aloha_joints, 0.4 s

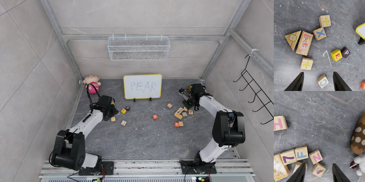R joints -2 98 68 -33 1 -36, 407 -315 84, 45 -3 -89, 50 -82 27, 47. L joints -13 81 51 -32 0 -48, 326 233 86, 44 -10 -89, 50 -80 34, 54. Camera -124 72 884, 63 -1 -77, -1 -100 1
[-0.221, 1.411, 0.882, -0.566, -0.007, -0.834, 0.58, -0.027, 1.711, 1.178, -0.568, 0.010, -0.629, 0.50]

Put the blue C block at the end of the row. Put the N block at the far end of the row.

[-0.363, 1.570, 1.063, -0.852, -0.017, -1.224, 0.57, -0.068, 1.969, 1.499, -0.955, -0.003, -0.912, 0.50]
